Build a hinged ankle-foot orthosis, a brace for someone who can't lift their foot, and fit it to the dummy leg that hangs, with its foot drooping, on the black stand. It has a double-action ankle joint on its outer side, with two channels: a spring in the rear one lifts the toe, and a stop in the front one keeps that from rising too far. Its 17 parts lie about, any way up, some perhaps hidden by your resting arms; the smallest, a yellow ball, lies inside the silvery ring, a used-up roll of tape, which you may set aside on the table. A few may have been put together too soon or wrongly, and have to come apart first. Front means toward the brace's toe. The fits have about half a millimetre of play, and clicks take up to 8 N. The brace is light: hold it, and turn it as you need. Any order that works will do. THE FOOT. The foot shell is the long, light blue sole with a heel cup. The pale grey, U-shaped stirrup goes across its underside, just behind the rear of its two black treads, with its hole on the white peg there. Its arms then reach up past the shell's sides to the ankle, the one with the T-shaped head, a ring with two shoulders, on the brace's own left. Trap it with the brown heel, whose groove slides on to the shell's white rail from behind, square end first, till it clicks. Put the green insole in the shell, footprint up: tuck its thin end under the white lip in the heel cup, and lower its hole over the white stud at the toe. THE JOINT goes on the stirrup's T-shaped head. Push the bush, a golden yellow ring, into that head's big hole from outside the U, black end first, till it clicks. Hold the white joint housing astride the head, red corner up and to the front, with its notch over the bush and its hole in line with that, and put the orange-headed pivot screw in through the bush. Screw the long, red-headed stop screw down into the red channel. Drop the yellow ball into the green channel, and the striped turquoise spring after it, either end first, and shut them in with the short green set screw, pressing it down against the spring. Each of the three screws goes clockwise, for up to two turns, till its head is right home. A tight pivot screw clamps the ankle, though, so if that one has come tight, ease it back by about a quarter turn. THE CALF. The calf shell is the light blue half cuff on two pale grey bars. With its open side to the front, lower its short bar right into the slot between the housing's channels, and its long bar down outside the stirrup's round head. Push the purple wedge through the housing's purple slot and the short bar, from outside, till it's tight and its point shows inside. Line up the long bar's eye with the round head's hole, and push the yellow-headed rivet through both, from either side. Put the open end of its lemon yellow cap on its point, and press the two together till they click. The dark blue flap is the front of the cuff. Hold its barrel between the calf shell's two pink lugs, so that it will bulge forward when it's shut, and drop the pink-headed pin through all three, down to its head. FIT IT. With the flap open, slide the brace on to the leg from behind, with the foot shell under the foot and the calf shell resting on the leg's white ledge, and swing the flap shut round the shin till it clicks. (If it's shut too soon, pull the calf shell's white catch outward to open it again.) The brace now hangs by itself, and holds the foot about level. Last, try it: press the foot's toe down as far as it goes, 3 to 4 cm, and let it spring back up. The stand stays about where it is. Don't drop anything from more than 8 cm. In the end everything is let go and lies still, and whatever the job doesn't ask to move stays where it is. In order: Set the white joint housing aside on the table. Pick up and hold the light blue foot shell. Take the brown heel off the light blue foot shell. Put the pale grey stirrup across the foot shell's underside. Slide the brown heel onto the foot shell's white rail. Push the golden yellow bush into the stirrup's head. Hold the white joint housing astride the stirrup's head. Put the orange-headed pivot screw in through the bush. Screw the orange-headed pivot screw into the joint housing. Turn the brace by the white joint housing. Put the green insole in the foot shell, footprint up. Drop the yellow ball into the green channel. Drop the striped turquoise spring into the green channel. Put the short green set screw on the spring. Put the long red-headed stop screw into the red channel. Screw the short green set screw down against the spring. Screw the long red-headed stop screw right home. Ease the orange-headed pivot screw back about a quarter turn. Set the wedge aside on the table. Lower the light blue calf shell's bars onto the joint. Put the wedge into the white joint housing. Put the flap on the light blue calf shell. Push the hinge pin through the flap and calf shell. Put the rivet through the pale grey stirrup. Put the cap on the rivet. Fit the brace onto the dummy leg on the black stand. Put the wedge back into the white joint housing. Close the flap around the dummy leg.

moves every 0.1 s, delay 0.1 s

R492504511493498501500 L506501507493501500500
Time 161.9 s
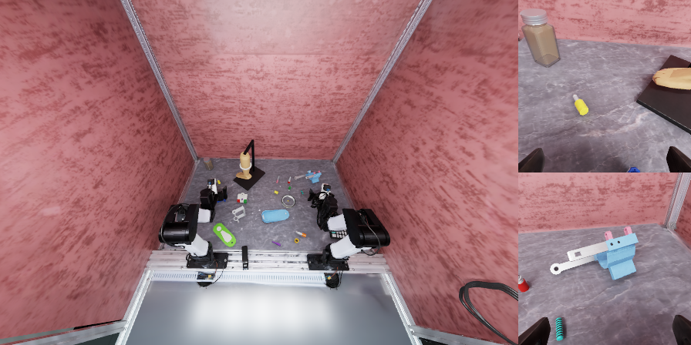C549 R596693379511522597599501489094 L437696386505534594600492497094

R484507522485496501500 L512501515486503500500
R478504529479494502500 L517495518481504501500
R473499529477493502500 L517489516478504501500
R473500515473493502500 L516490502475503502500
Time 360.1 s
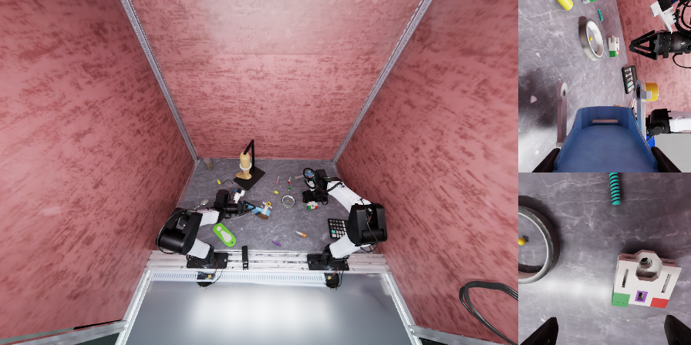C549 R581702362492598520599506509081 L494694346594531514533409476068

R518505495499507497500 L500494485498513497490
R516506494499506497500 L500496485497512497490
R514505494498505497500 L501496486496511497490
R513505494498505497500 L501496486495510496490
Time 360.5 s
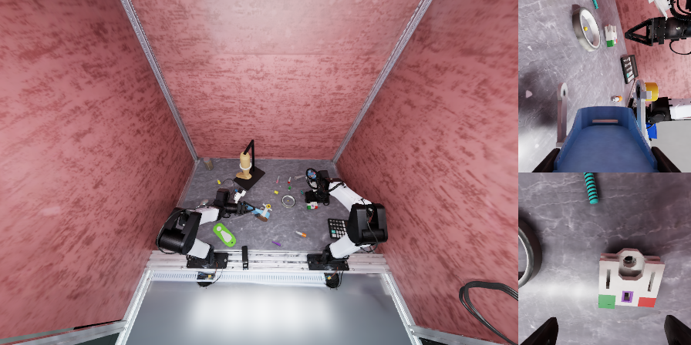C549 R585704362494598520600505504081 L494694344595531507532410471068

R513505494498505497500 L500496487495510496490
R514506493498505497500 L500496487494510496490
R511506493497504497500 L500496488494508496490
R508504493498503497500 L500495489494507496490
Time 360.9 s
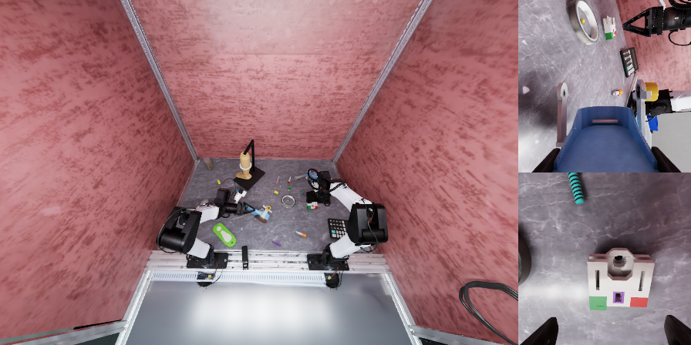C549 R587705362496598520600505500081 L494694343595532503532410469068

R506503494498502498500 L500495489493506495490
R505503494498501498500 L501494490493506495490
R505502494498501498500 L501493491493505495490
R505502494498501498500 L501494492494505495490
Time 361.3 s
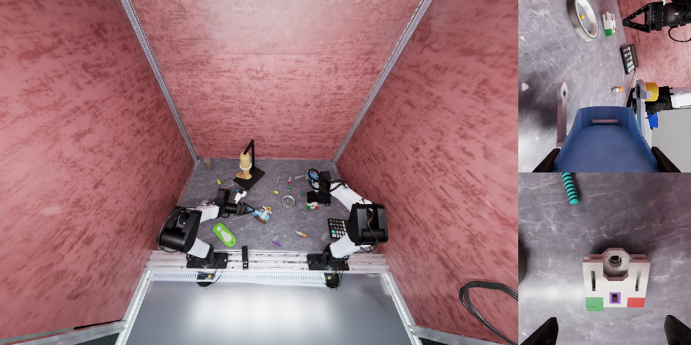C549 R588705362496598520600504499081 L493694343595532501530410469068

R505502494498501498500 L501496492495504496490
R503501495 L501497493496503497490
R502500496 L501498495497501498490
R501500497 L501499497
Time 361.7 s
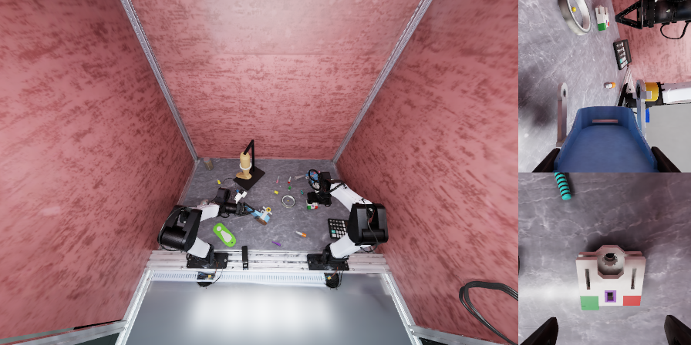C549 R589705361498598519600503498081 L494693341596528497527408472068

R500499498 L500500499
hold
hold
hold
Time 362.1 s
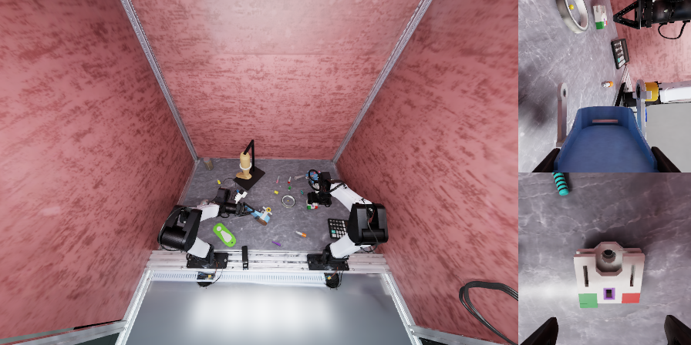C549 R589706360498598518600502498081 L494692341596528497526407473068

hold
hold
L500501498
L500501498
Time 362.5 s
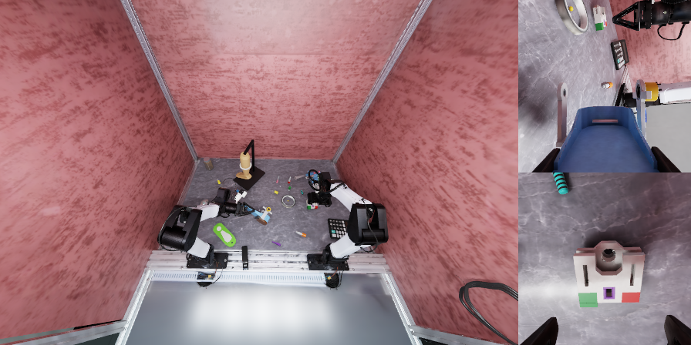C549 R589706360498598518600502498081 L494692341596528497526407473068

R500509504
R499518506
R499519507
R499522508
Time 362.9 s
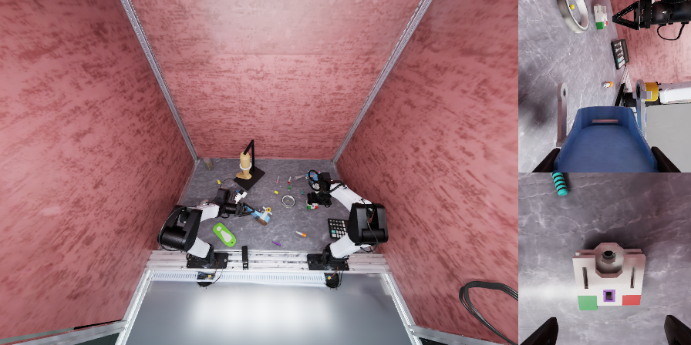C549 R589708360498598518600502498081 L494693341596528497526407473068

R499522509
R499522509
R499520507
R499516506
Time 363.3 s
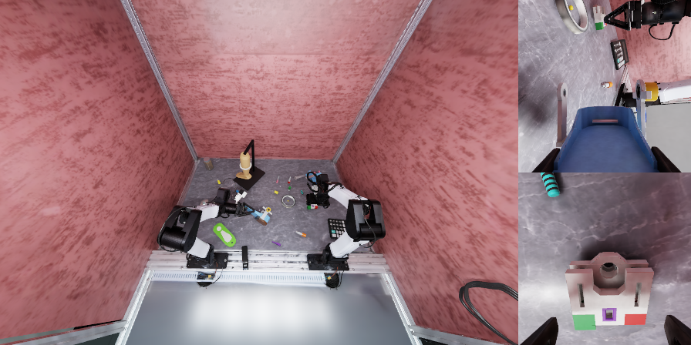C549 R589713362498598518600502498081 L494692341596528497526407473068

R499514506
R498514505
R498516504
R498517503
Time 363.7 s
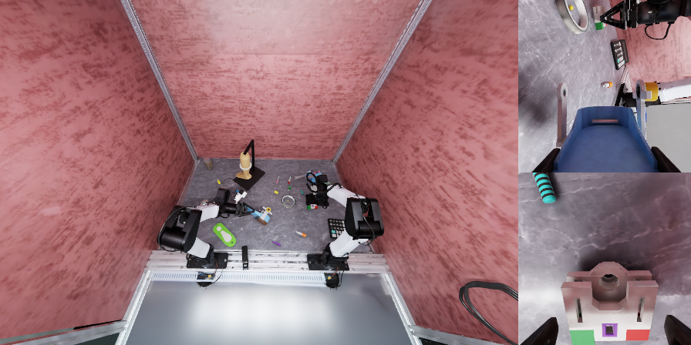C549 R589715363498598519600502497081 L494692341596528497526407473068

R499515503
R499512502
R499509502
R498508501
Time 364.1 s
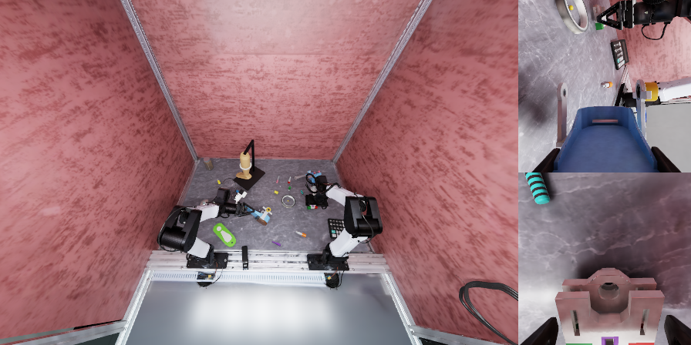C549 R589717364498598519600502497081 L494692341596528497526407473068

R499508501
R499508500
R499507500
R499504500
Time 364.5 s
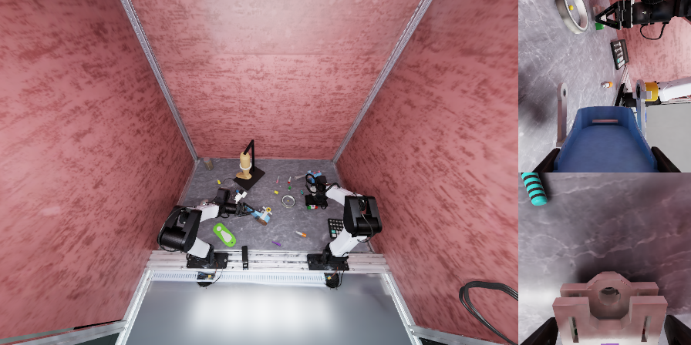C549 R589718363498598518600502497081 L494692341596528497526407473068

hold
hold
R499500500500500500460
R500500500500500500460
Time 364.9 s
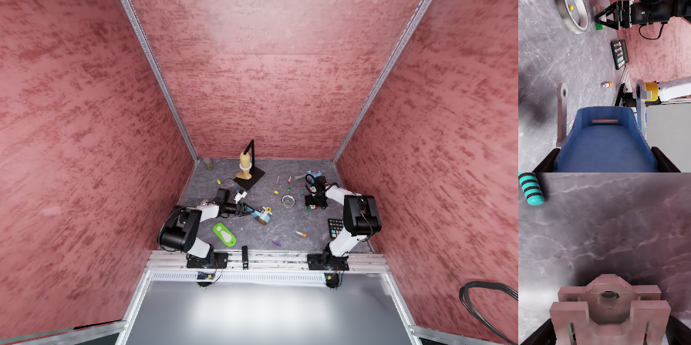C549 R589719364498598519600502497064 L494692341596528497526407473068

R499500500499500500460
R500500500500500500460
R500500500500500500460
R500500500500500500460
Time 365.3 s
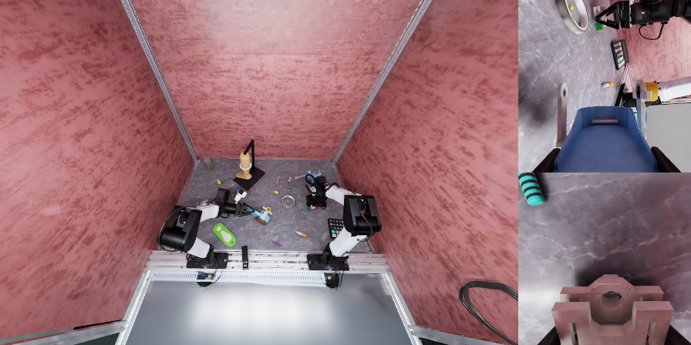C549 R589719364498598518600502497063 L494692341596528497526407473068

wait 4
R497488500500497500490
R495476501500494499490
R488471503501486498490
R483468509504479498490
R481469511506475497490
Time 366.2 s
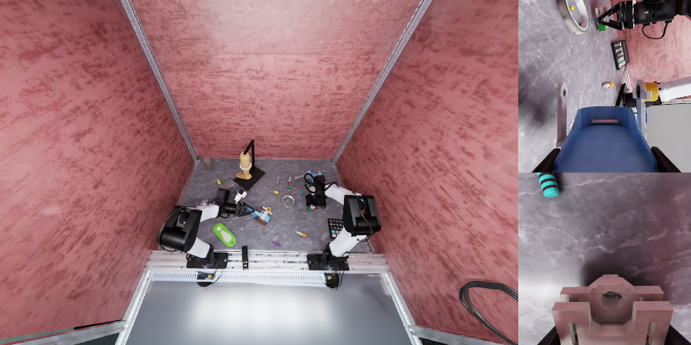C549 R586716364497599516600502506063 L494692341596528497526407473068

R481470510506473497490
R480470510506472497490
R479470510507471497490
R479469510507471497490
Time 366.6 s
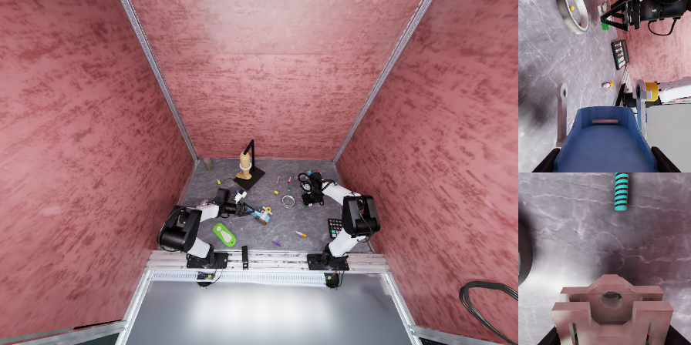C549 R580711366496598517595499531063 L494692341596528497526407473068

R479469509508471497490
R479468509508471497490
R478468508508470497490
R478468508508470497490
